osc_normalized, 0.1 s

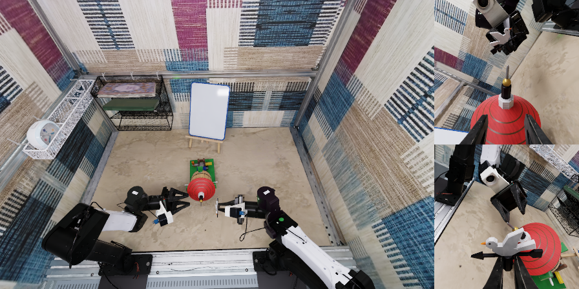R 159 -76 185, 18 97 -19, 88 -7 47, 9. L 200 61 164, 6 -100 1, -46 -3 -89, 41. Camera -107 -65 902, 62 -1 -78, -2 -100 -1

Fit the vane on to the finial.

[-0.013, 0.046, 0.009, 0.023, -0.101, 0.034, 1.00, 0.000, 0.000, 0.000, 0.000, 0.000, 0.000, 0.10]
